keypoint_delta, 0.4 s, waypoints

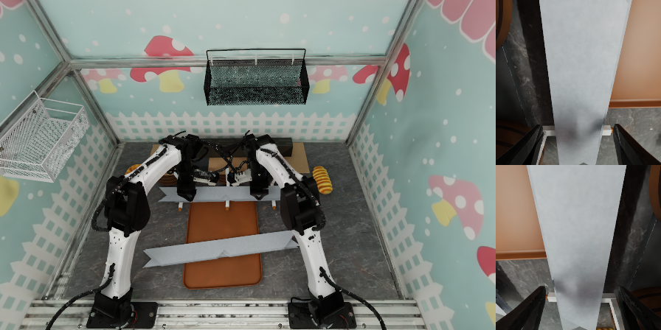R 44 820 543, 2 100 -1, -2 1 100, 77. L -219 821 537, 0 100 -1, 3 -1 -100, 77. Camera 894, 0 78 63, 100 0 0

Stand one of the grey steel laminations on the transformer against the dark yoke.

R500509499500499496498500505 L500508498500501498500500507
